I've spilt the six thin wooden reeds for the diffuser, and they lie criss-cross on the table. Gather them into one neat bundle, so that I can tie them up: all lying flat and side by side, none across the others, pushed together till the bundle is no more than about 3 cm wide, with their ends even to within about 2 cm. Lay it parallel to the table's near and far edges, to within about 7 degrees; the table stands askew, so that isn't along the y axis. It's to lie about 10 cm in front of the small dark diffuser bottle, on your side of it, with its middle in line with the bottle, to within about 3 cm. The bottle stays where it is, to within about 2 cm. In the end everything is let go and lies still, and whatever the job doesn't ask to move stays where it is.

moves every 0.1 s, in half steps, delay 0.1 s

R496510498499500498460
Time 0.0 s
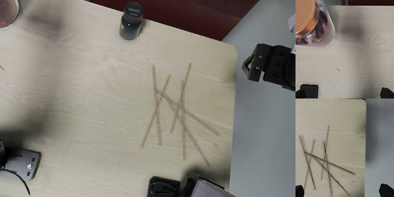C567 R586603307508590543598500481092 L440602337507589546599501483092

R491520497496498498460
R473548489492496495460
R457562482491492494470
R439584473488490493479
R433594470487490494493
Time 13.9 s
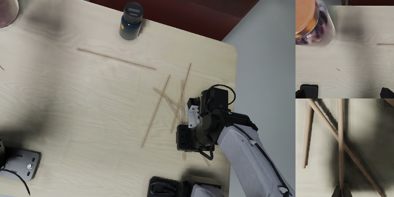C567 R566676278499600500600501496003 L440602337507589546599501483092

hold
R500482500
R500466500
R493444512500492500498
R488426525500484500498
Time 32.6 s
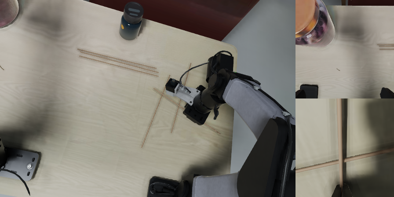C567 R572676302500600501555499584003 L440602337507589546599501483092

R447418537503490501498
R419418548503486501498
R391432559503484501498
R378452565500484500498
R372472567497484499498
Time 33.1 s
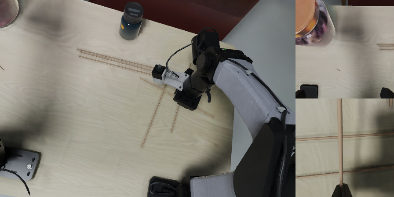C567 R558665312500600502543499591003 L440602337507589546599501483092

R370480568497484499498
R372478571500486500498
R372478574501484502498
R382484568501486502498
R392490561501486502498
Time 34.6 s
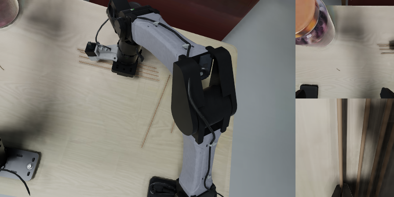C567 R518676334500600498518502598003 L440602337507589546599501483092

R495496510506504501498
R495496510506504501498
R493496512506504501498
R495496510506504501498
R493496512506504501498
R495496510506504501498
R493496512506504501498
R493496512506504501498
R495496510506504501498
R495496510506502501514
R495496508504500502507
R497496509
R498498504
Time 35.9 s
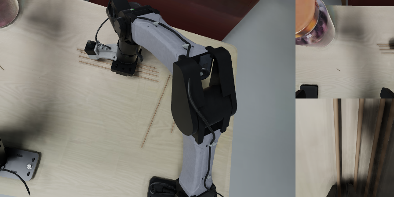C567 R517676335499600500520500598010 L440602337507589546599501483092

hold
R502498496
R502498496
R502480496
R502464496
R512442492499510498500
R522422490499520498500
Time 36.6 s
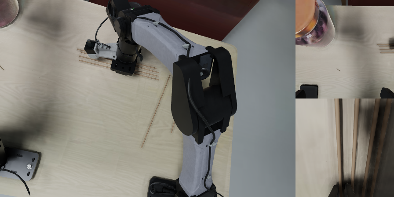C567 R517676335499600500520500598009 L440602337507589546599501483092

R552416481500548500518
R576410474503572501518
R609422465504600502510
R629446452500620500500
R631468445498630501500
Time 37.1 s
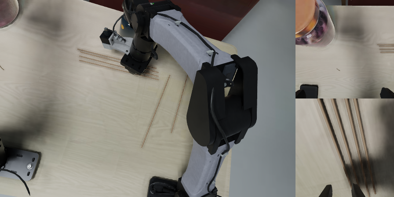C567 R528666332499600500553500585025 L440602337507589546599501483092

R628478450500634500500
R624482462506636501500
R622484475513636501500
R611498480514628500500
R601512479513616498500
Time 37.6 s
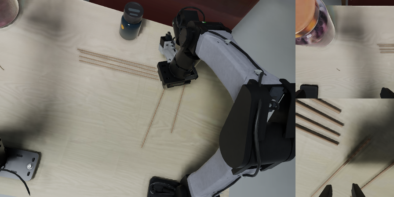C567 R555667320499600495598501518025 L440602337507589546599501483092

R572510486511588498500
R552504492509566499500
R528490503511538498500
R516484506511522498500
R509480506511512498500
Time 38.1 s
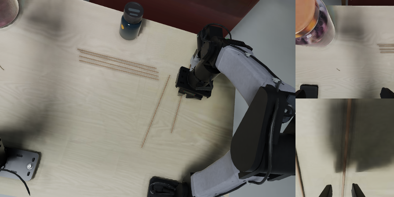C567 R566671315499600495596500472025 L440602337507589546599501483092

R509480506511508498500
R508480505511506498500
R508480505509504499500
R508482505508504497500
R505490504
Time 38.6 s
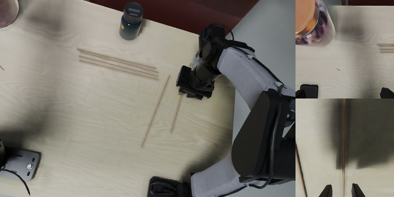C567 R566670316499600499595501468025 L440602337507589546599501483092

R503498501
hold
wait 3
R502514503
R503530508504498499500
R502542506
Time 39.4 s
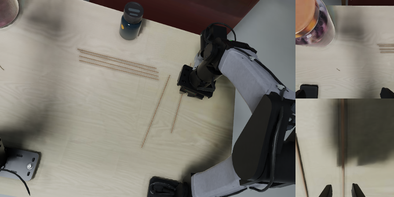C567 R567669316499600501595501467025 L440602337507589546599501483092

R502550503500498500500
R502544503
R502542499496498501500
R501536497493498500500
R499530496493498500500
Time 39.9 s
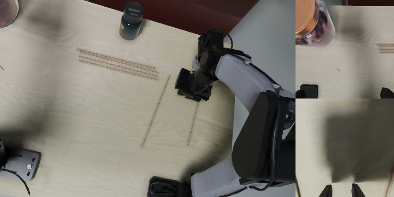C567 R567674316499600503594502467025 L440602337507589546599501483092

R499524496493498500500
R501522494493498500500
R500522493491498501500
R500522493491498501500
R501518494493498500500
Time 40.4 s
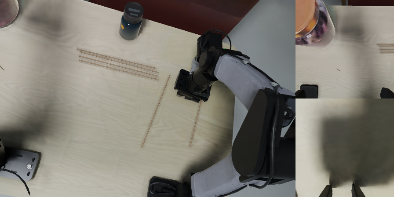C567 R567676316499600502594502467025 L440602337507589546599501483092

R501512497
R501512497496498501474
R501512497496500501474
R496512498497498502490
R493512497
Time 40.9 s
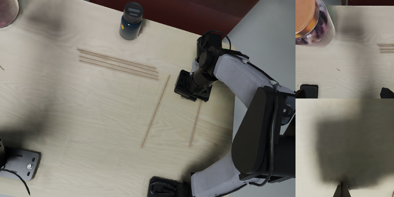C567 R568676316501600501594500467000 L440602337507589546599501483092

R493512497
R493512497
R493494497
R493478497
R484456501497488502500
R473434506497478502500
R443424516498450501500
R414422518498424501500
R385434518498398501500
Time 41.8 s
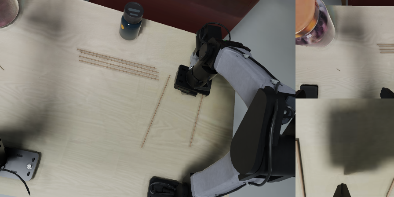C567 R564670319501600501597499478000 L440602337507589546599501483092

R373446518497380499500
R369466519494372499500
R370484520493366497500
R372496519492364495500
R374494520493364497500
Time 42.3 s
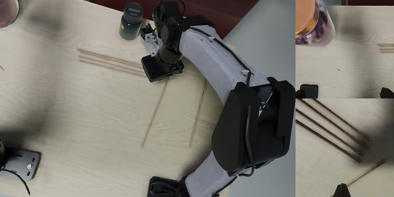C567 R538664327500600503587498549000 L440602337507589546599501483092

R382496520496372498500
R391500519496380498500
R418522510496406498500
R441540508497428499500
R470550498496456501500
